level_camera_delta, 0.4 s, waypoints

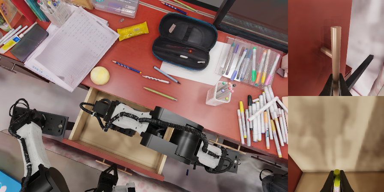R -38 924 46, 20 98 -7, 37 -1 93, 11. L -123 959 -131, 24 71 67, -25 71 -66, 9. Camera 1027, 0 99 17, 100 0 0

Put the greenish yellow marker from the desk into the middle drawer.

R500549498500498501489 L500500500499501500491
